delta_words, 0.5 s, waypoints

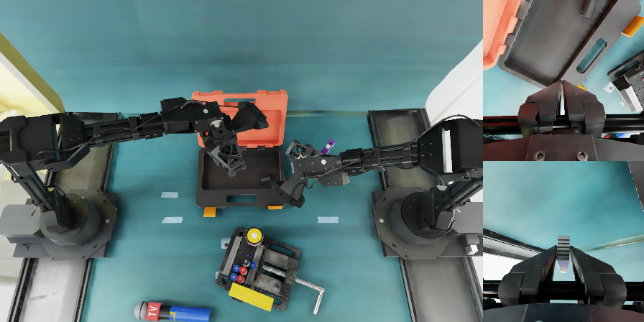R 210 793 375, 39 79 47, -78 1 63, 15. L -56 730 335, 5 100 -4, 56 -7 -83, 0. Camera 873, -2 91 42, 100 2 0

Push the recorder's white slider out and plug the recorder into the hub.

R left 46 up 46 near 95 tipnear 5 ccw 1 tipright 2 close 15 L right 31 up 32 away 23 tipaway 6 ccw 18 tipleft 1
